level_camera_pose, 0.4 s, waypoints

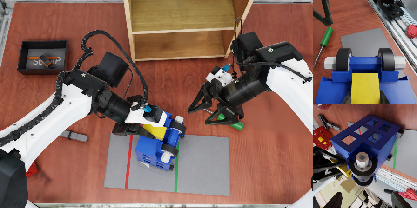R 113 681 244, -68 68 -26, 73 63 -27, 63. L -6 709 215, 74 62 -27, -34 0 -94, 30. Camera 855, 0 93 37, 100 0 0
R528670311432568474573563473063 L498677304574562473466500406030

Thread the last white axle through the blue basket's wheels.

R531674321453588500583544466034 L498677304574562473466500406000
